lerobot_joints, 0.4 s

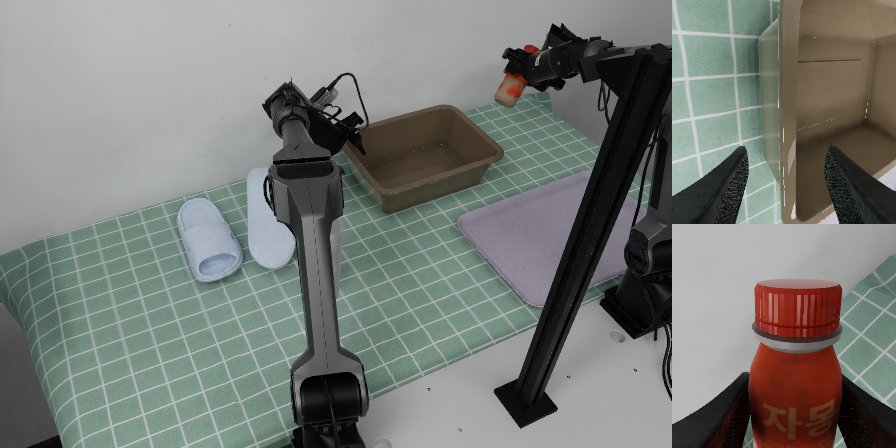R joints -12 112 -79 -12 10 48, 530 -428 159, 76 -21 -62, -56 -70 -45, 50. L joints -17 134 -119 -40 66 -4, 477 22 116, 8 -60 -80, -2 -80 60, 49. Camera -393 477 872, 65 -32 -69, -44 -90 0
{"right_j1.pos": -11.8, "right_j2.pos": 111.5, "right_j3.pos": -78.7, "right_j4.pos": -12.5, "right_j5.pos": 9.9, "right_j6.pos": 48.5, "right_grip.pos": 50, "left_j1.pos": -16.7, "left_j2.pos": 134.4, "left_j3.pos": -118.7, "left_j4.pos": -40.1, "left_j5.pos": 65.6, "left_j6.pos": -3.8, "left_grip.pos": 49}

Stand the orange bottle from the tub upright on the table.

{"right_j1.pos": -17.3, "right_j2.pos": 118.8, "right_j3.pos": -75.4, "right_j4.pos": -12.9, "right_j5.pos": -16.3, "right_j6.pos": 30.8, "right_grip.pos": 9, "left_j1.pos": -16.7, "left_j2.pos": 134.4, "left_j3.pos": -118.6, "left_j4.pos": -40.1, "left_j5.pos": 65.6, "left_j6.pos": -3.8, "left_grip.pos": 50}
